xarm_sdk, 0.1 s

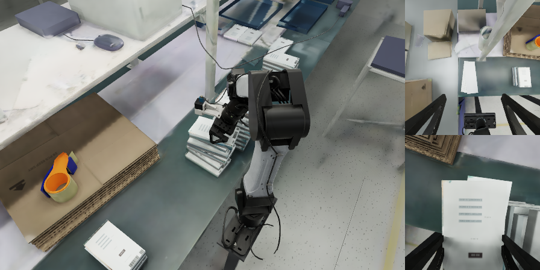R 231 -505 155, 35 10 -93, 22 -97 -2, 84. L 275 357 422, 50 -2 -87, -2 -100 1, 94. Camera -44 -4 834, 35 -53 -77, -82 -57 1
right.set_servo_cartesian([231.1, -505.3, 154.8, -178.9, -21.5, 12.5])
right.set_gripper_position(754)
left.set_servo_cartesian([275.3, 356.9, 422.5, 179.5, -29.9, -0.7])
left.set_gripper_position(849)

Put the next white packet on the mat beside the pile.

right.set_servo_cartesian([232.6, -507.3, 162.8, -180.9, -22.4, 13.7])
right.set_gripper_position(695)
left.set_servo_cartesian([275.2, 356.9, 422.6, 179.4, -29.9, -0.8])
left.set_gripper_position(850)
